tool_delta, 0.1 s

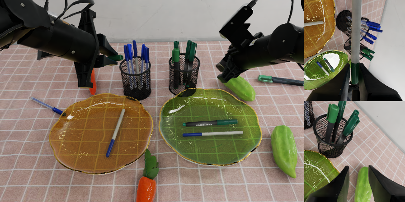R 176 386 527, -25 68 69, 68 -38 62, 30. L -96 309 444, 46 68 56, 4 -65 76, 13. Camera 517, -2 70 71, 100 3 0

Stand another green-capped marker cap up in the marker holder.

R456542510507482484501 L447564521486482470487
